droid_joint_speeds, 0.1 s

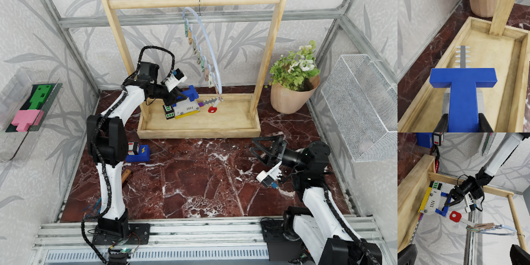R joints -7 47 14 32 -72 -104, 227 -174 230, 44 90 -1, -20 11 97, 92. L joints -11 126 111 -34 43 40, 521 81 179, 33 -76 -56, -92 -38 -2, 26. Camera -145 2 867, 56 1 -83, -2 -100 -3

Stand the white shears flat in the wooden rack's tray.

[0.00, 0.00, 0.00, 0.00, 0.00, 0.00, 0.00, 0.00, -0.01, -0.21, 0.22, 0.00, 0.01, 1.00]
